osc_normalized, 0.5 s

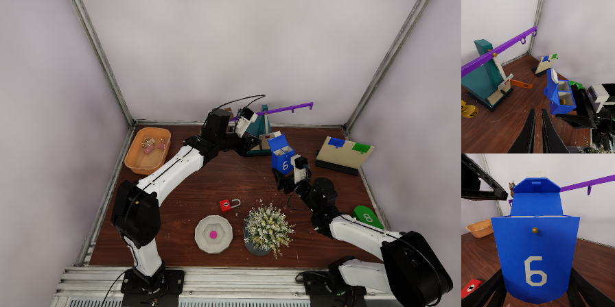R 346 -141 195, 88 46 -11, 46 -89 0, 70. L 393 -37 282, 38 -84 -38, -81 -50 29, 10. Camera -147 63 894, 62 -1 -79, 0 -100 2

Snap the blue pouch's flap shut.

[-0.001, 0.000, 0.005, 0.002, -0.004, 0.000, -0.28, 0.146, -0.134, -0.040, -0.002, -0.004, 0.014, 0.81]
